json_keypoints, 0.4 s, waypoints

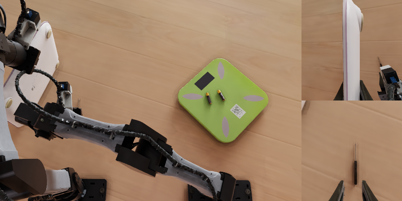R 243 256 48, 47 5 -88, 5 -100 -2, 29. L 335 324 264, 43 10 -89, -30 -92 -25, 20. Camera -13 -12 849, 36 0 -93, 1 -100 0
{"right": {"points": [185.7, 250.7, 153.4, 241.4, 280.7, 48.4, 243.8, 231.5, 47.3]}, "left": {"points": [282.7, 311.3, 371.0, 328.8, 305.0, 258.5, 341.0, 342.2, 268.7]}}

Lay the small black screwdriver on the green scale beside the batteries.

{"right": {"points": [181.6, 251.7, 150.7, 242.8, 278.0, 47.8, 244.9, 227.9, 48.5]}, "left": {"points": [282.8, 311.3, 370.9, 331.9, 314.4, 261.0, 337.9, 332.8, 266.1]}}
